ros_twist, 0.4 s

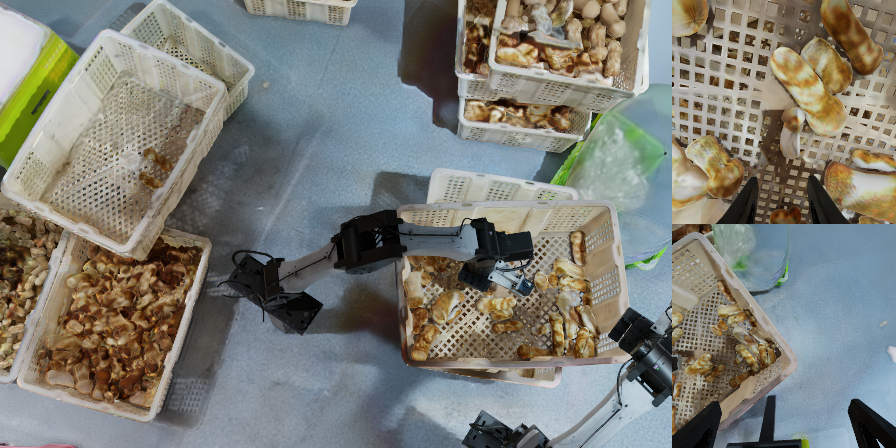R 279 -362 679, 46 -2 -89, -3 -100 1, 94. L 284 -54 397, 2 -18 -98, -100 -5 -1, 37. Camera -241 -17 2209, 24 16 -96, 56 -83 0

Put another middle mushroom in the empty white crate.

right_twist: {linear: {x: 0.000, y: 0.000, z: 0.000}, angular: {x: 0.00, y: 0.00, z: 0.00}}
right_gripper: {position: 0.095}
left_twist: {linear: {x: -0.001, y: 0.000, z: -0.001}, angular: {x: -0.01, y: 0.01, z: 0.00}}
left_gripper: {position: 0.036}
